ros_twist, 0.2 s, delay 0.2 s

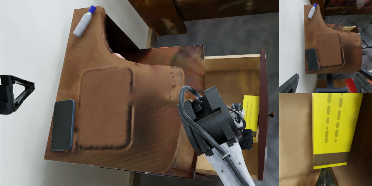R 304 -99 117, 10 -23 -97, -1 -97 23, 0. L 278 262 796, 47 -2 -88, -4 -100 1, 92. Camera 148 -200 1196, 26 41 -87, 12 -91 -39

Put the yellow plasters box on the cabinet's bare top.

right_twist: {linear: {x: 0.051, y: 0.042, z: -0.003}, angular: {x: 0.20, y: -0.05, z: -0.02}}
right_gripper: {position: 0.000}
left_twist: {linear: {x: 0.000, y: 0.000, z: 0.000}, angular: {x: 0.00, y: 0.00, z: 0.00}}
left_gripper: {position: 0.092}
